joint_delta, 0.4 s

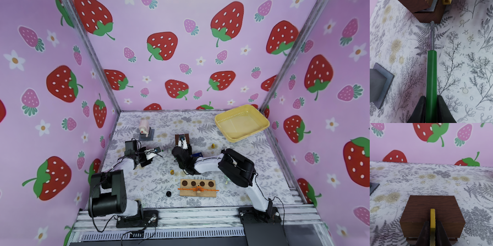R joints 58 127 74 26 53 20, 395 75 98, 96 4 -27, 5 -100 2, 6. L joints 6 84 35 -7 28 73, 330 262 62, 55 -42 -73, -83 -36 -42, 13. Camera -128 76 911, 64 -2 -77, -3 -100 0

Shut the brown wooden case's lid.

R500499497512500497522 L500500500500500500487
